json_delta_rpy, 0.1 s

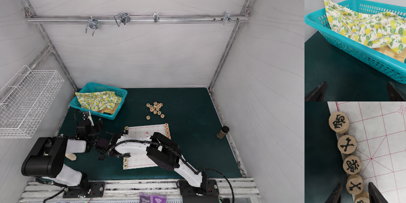R 200 108 23, 36 -5 -93, -16 -99 -1, 40. L 376 330 79, 88 21 -42, 24 -97 1, 93. Camera -127 -52 872, 64 -1 -77, -2 -100 0

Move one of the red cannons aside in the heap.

{"right": {"position": {"x": -0.3, "y": 0.0, "z": -0.1}, "grip": 0.44}}
